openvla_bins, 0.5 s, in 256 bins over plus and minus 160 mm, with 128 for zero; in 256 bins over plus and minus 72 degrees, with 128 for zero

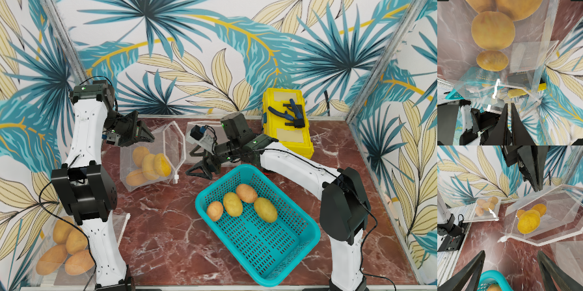R -84 54 801, -90 29 33, 6 -66 75, 77. L -218 -21 826, 59 36 73, -2 -89 45, 4. Camera 875, 3 -63 -78

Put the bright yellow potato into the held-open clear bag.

102 168 117 91 146 156 139 100 119 152 140 117 153 0
